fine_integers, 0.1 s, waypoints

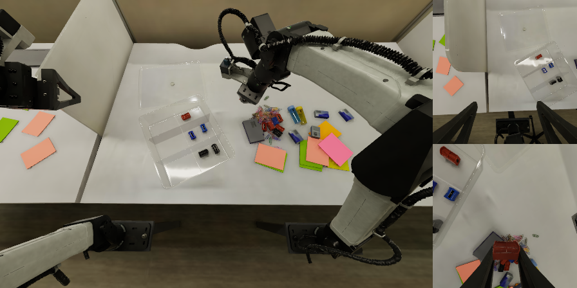R 427 -88 129, 30 17 -94, 85 -50 18, 34. L 275 348 296, 46 -2 -89, -3 -100 1, 94. Camera 57 5 554, 41 1 -91, 1 -100 -1
42652,-8806,12878,26545,15678,5451,3441,27534,34762,29620,30373,-366,7385,9400

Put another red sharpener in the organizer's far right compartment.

44017,-4060,11816,27872,13537,6863,2394,27526,34755,29635,30373,-393,7391,9400
